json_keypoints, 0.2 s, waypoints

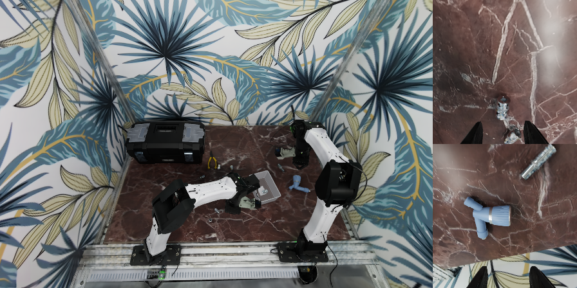R 355 -357 142, -9 -24 -96, 94 -35 0, 38. L 179 -21 60, 0 -2 -100, -99 16 -1, 39. Camera -91 64 896, 61 -2 -79, -2 -100 1
{"right": {"points": [366.3, -328.1, 257.5, 327.8, -347.5, 141.8, 382.0, -367.5, 141.6]}, "left": {"points": [178.5, -19.0, 179.8, 149.7, -16.3, 59.6, 207.9, -25.9, 60.0]}}

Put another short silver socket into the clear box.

{"right": {"points": [366.1, -328.0, 257.2, 327.6, -347.4, 141.5, 382.2, -367.5, 141.4]}, "left": {"points": [179.4, -11.3, 173.7, 150.0, -4.9, 53.8, 208.3, -16.5, 53.7]}}
